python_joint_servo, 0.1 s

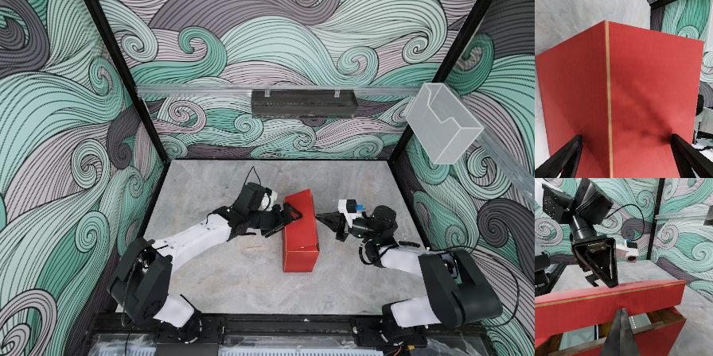R joints 11 85 25 59 -63 -2, 286 -97 216, 28 96 0, 96 -28 4, 0. L joints -37 85 55 -11 27 -57, 284 -1 188, 27 -78 -56, 0 -58 81, 90. Camera -122 68 884, 65 1 -76, 1 -100 0
right.servo_j([0.187, 1.478, 0.428, 1.038, -1.102, -0.042])
right.gripper.move(0.000)
left.servo_j([-0.639, 1.477, 0.969, -0.185, 0.478, -1.003])
left.gripper.move(0.090)

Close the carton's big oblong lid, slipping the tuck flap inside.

right.servo_j([0.185, 1.483, 0.427, 1.033, -1.112, -0.043])
left.servo_j([-0.648, 1.485, 0.988, -0.226, 0.462, -0.984])
